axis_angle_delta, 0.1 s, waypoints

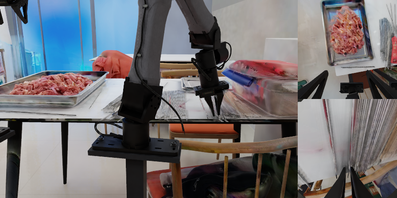R 261 -430 16, 0 -24 -97, 11 -97 24, 12. L 278 268 305, 47 -2 -88, -2 -100 1, 92. Camera -524 -353 262, 95 17 -26, 18 -98 0

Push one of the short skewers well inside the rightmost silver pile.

right position: 0.1 -0.6 0.2; rotation: -0.24 -0.82 -0.53 1.1; gripper: 0.0
left position: 0.0 0.0 0.0
